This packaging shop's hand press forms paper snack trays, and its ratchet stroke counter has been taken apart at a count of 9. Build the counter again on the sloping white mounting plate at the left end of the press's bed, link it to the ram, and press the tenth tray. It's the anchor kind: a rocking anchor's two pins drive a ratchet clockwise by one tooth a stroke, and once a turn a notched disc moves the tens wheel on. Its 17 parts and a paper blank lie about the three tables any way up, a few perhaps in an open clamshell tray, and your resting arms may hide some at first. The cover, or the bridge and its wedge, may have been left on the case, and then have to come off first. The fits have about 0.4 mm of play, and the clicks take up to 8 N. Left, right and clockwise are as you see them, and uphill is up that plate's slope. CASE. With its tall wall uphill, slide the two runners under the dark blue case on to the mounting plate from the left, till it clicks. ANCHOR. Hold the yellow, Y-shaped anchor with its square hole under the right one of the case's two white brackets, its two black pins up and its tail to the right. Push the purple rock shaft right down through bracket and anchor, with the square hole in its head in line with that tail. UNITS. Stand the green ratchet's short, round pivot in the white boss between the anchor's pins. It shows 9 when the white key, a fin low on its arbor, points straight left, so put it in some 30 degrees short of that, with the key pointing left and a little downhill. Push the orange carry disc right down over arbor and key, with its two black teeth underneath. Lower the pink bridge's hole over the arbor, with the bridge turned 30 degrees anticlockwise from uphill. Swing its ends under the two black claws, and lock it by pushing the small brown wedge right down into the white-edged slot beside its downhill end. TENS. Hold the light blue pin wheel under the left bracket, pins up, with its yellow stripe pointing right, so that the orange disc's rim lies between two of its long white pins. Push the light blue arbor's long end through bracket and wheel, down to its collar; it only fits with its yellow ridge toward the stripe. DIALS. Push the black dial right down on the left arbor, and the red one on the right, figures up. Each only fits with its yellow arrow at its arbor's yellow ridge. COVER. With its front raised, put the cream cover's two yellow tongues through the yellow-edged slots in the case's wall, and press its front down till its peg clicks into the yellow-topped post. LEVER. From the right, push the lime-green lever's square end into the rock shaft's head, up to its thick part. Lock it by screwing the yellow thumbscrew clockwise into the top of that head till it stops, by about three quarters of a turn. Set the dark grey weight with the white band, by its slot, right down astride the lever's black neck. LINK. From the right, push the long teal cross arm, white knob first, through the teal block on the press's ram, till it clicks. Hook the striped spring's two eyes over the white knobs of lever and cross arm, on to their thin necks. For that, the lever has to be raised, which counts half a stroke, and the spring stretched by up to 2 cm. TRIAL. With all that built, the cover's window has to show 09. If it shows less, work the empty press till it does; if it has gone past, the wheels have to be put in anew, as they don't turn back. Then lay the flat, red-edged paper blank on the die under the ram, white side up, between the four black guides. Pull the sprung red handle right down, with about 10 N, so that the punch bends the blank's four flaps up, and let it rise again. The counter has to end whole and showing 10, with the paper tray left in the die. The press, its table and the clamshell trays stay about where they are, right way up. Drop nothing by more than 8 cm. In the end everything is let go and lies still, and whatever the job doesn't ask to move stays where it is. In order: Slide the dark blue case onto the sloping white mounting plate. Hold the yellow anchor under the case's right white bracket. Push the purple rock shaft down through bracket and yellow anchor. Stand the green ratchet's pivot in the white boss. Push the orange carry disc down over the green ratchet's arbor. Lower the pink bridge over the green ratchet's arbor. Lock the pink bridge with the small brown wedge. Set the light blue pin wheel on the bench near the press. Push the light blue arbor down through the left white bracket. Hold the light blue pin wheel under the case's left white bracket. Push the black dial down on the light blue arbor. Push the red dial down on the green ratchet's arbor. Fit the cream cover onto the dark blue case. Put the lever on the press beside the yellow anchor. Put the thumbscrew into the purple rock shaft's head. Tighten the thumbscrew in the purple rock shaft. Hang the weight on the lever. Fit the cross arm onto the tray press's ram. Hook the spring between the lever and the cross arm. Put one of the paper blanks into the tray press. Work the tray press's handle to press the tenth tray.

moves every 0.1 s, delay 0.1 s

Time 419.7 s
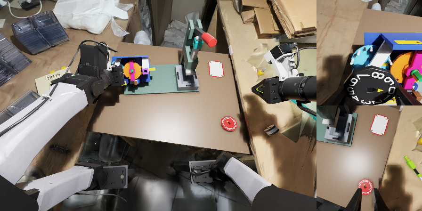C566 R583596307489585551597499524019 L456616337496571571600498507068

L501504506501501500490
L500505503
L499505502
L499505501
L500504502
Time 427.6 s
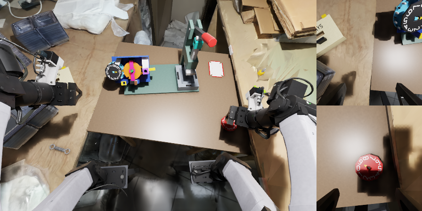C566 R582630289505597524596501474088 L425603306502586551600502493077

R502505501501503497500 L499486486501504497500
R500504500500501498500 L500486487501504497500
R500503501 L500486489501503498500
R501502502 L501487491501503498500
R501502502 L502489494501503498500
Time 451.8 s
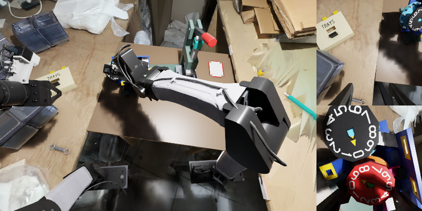C566 R476618338475567570528436572077 L416595302502587549600498500055

R531480475489499503500 L475506519488485495500
R537482478488500505500 L478508516489487496500
R536489482487500504500 L484508510490489496500
R536493480487500504500 L486508509490490497500
R534493477486500505500 L487509509490491497500
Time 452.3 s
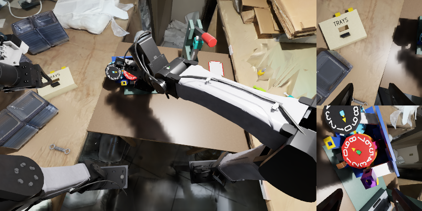C566 R490608333473571565532443576077 L405597312498591541599495515055

R534493476487500506500 L488510509491491497500
R535490475487501507500 L489513509490492497500
R534490472487501508500 L489514509490492497500
R530492472488501507500 L490513509491493497500
R529494469488501508500 L491515508491493497500
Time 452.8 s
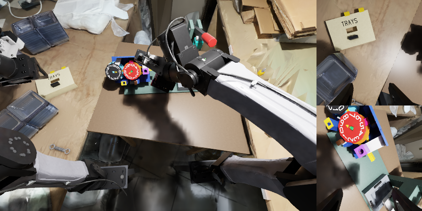C566 R505602328471576558540454579077 L397600319496594534597495526055

R529495466487501508500 L491516508491493497500
R525497467488500508500 L493515506491493497500
R524495465488501509500 L493516506491493498500
R522496462488501510500 L493517506491493498500
R518498465488500509500 L495515505491495498500
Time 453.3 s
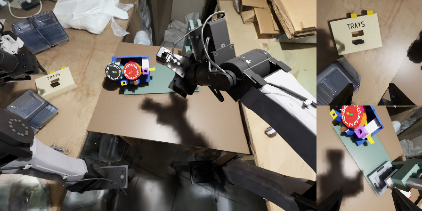C566 R519597319468578553548465581077 L391604324495595530594495534055

R517498461488501510500 L495517505491495498500
R516498458488501511500 L495519505491494498500
R512501463489500509500 L498517502491495498500
R513499462490501510500 L497518503491495498500
R513499461490501511500 L496519503491495498500
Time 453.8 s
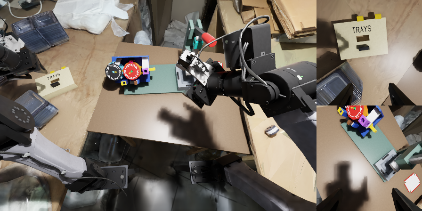C566 R528593308463578550555476580077 L387609329493597525592496540055

R518501466491504510500 L495521504491495498500
R518500472492506509500 L496523504490494498500
R520503486493507506500 L497523502490495498500
R523506497492509504500 L498521501491495498500
R526507504493510503500 L500520500491496498500
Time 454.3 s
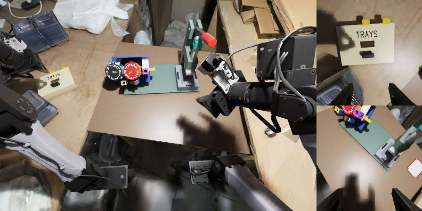C566 R540591301464578551568484572077 L382615333492598521589497545055

R527506508493510503500 L500519499491496498500
R526504509494509503500 L501518499491496498500
R525501509495509503500 L502518498491497498500
R524497507496508503500 L503517497492497498500
R523494506498507503500 L503516496492498498500
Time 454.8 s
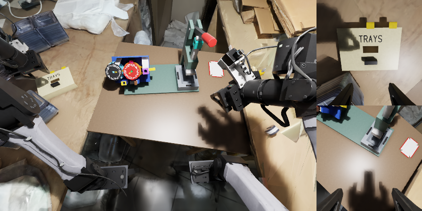C566 R554595305475582551583491556077 L379619336492598518587499549055

R522495505498506504500 L504515496492498498500
R520497504497506504500 L504513496493498498500
R518497503498505504500 L505512496494499498500
R517496503498505504500 L506511497494500498500
R516496501499504504500 L506510497494501498500
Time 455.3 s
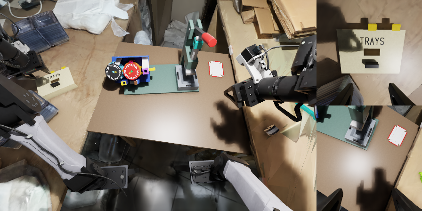C566 R567596307483584551591494541077 L378621337491598516586499551055

R515496501499504504500 L506510496494501498500
R513496501499503504500 L507510495494501498500
R512496501499502504500 L508510494494501498500
R510496501499502504500 L508510494494501498500
R509496500499502504500 L507510494494500498500
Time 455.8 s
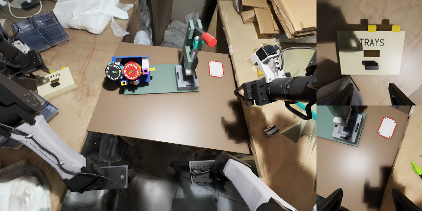C566 R576597307488585551595496530077 L378621338491598516586499551055

R507496500500501504500 L505508494495500498500
R506495501500500504500 L502505495497500499500
R501495501500499504500 L500501497
R500495502500498504500
R500496501501498504500
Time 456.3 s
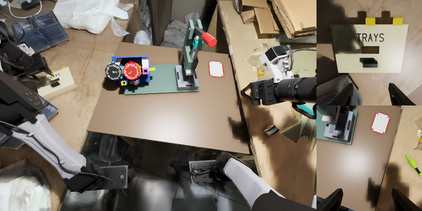C566 R581597306491586550597497524077 L380624336493599512586500550055

R499496501501498504500
R498496502501498504500
R498496503501498504500
R499495503501498503500
R500495504501498503500
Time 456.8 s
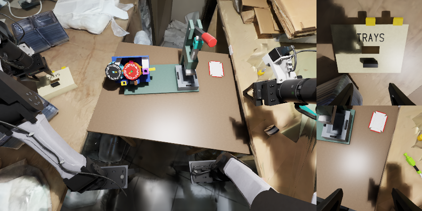C566 R583597306491586550598498521077 L380624336493599511586500550055

R498494504502497503500
R497494504502497503500 L499497500
R495495504502497503500 L499497501
R494495504502496503500 L499497501
R494494504502496503500 L499497501
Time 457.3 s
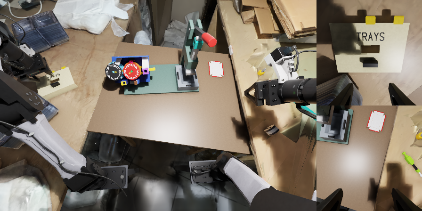C566 R585597306492586550598498520077 L380624336494599511586500550055

R494494504502496503500 L499497501
R495495503501497502500 L499497501
R496498502 L500497501
R497500500 L500497501
R498500500 L500497501
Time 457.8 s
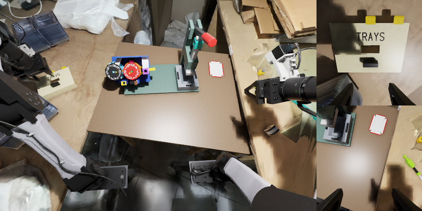C566 R584596307489585551598499522077 L380624336494599511586500550055

L499497501
L500497501
L500497501
L500497501
L500497501
L500497500
L500498500
L499498500
L500498500
L500498500
L500498500
L500498500
L500498500
L500498500
hold
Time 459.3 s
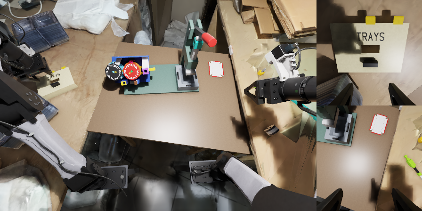C566 R583596307489585551598500522077 L380624336494599511586500550055

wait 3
L498503504502500501500
L496505509504500502500
L496511509504501502500
L494516511504501502500
L495520509503501501500
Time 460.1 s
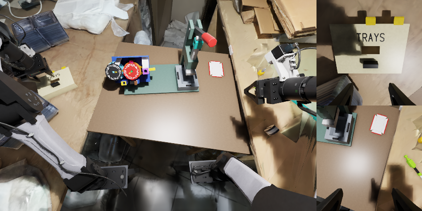C566 R583596307489585551597500522077 L380625336493599512586500550055

L495521508503501501500
L496522506
L497520506
L496516507503500501500
L495513508503500502500
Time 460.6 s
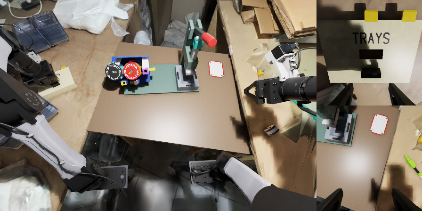C566 R583596307489585551597500522077 L380634336494599511586500550055

L496508507503500502500
L497510506
L498511505
L498509505
L498510504501500500500
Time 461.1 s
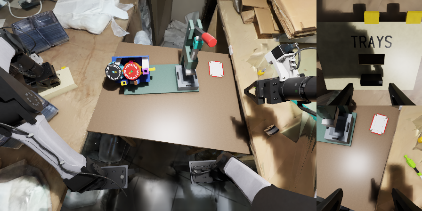C566 R583596307489586551598500522077 L380637337493599512587500550055

L498509504
L499510502500500499500
L501511500
L501511500
L501510501
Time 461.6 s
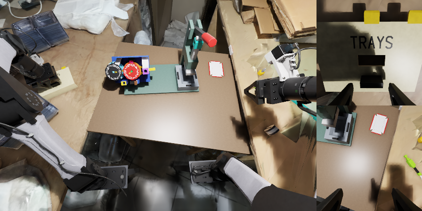C566 R583596307489586551598500522077 L380638336493599512587500550055

L499506503
L499506503
L499506503
L499506503
L499506502
L500505501
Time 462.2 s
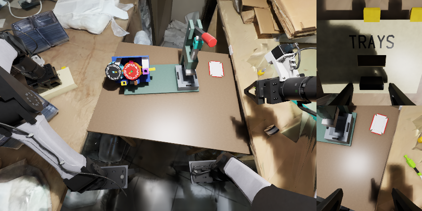C566 R583596307489586551598500522077 L380639336493599512587500550055

L500504501
L500504500
L500504500
L501504500
L501504500
L501504500
L501503499
L501503499
L501503499
L501503499
L501503500
L501503499
L501503499
L501503499
L501503500
L500502500
L500502500
L500502500499500499460
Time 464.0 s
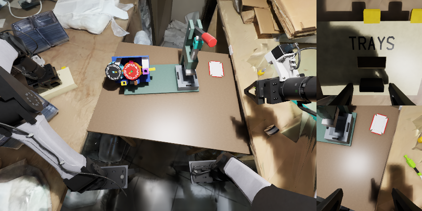C566 R583596307489586551598500522077 L380639337493599512587500550055

L501502500499500500460
L500500500499500500464
L500500500499500500467
L499500499499500500467
L499500500499500500467
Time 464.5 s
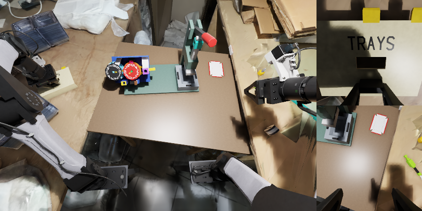C566 R583596307489586551598500522077 L380640337493599512587500550034

L502498496498500499490
L504495492496500498490
L505486491496500498490
L505476491496500498490
L502472496499500500490
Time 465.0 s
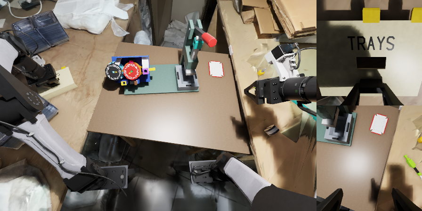C566 R583596307489586551598500522077 L380639337494599511587500550034

L498470503502500502490
L498478502
L499485499
L501491496
L502492496
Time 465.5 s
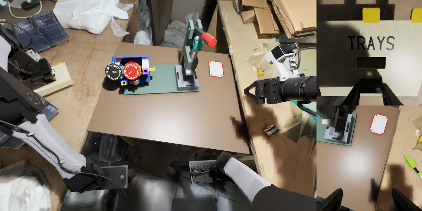C566 R583596307489586551598500522077 L379633338493599512587500550034

L501492497
L501492498
L500492499
L500492499
L499494499
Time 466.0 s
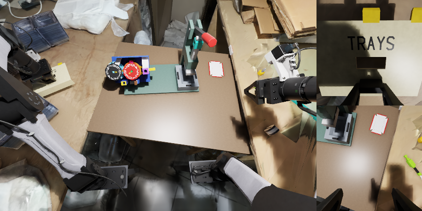C566 R583596307489586551598500522077 L379632337494599511587500550034

L499495499
L499495500
L500495500
L500495501
L499495501
L499495500
L499495501
L500496501
L500496501
L500497500
L500497500
L500497500
L500497500
L500497500
L500497500
L500498500
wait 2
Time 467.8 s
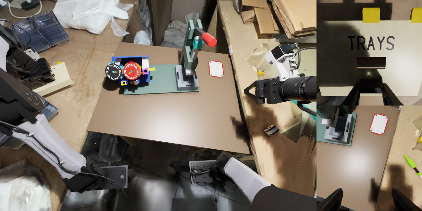C566 R583596307489586551598500522077 L379631337493599512587500550034

L500502500
L500502500
L504498499
L508493499498499501490
L516481504499501503490
L525470509500502504490
L536455516504504506490
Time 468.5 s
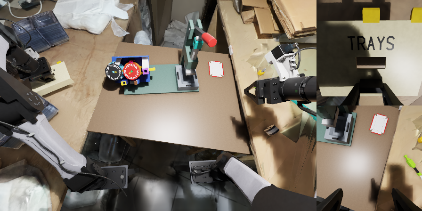C566 R583596307489586551598500522077 L381629338493599511587501550034

L541443520507505508490
L544438517508505508490
L543438515508504508490
L543443509508504507490
L544447504507503506490
